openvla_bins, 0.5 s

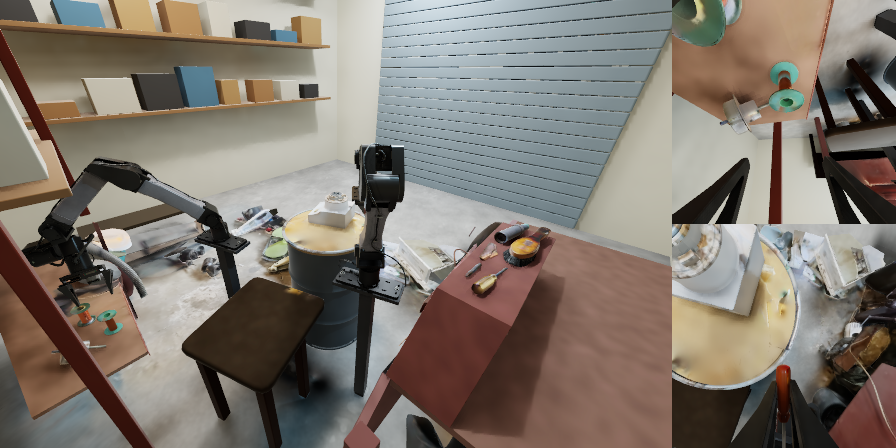R 110 -52 1012, 5 63 78, 100 2 -7, 14. L -763 229 868, 33 94 9, 77 -33 55, 80. Camera 592, 0 -87 -49

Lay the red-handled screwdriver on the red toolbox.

181 125 107 127 148 140 0 128 128 128 128 128 128 224
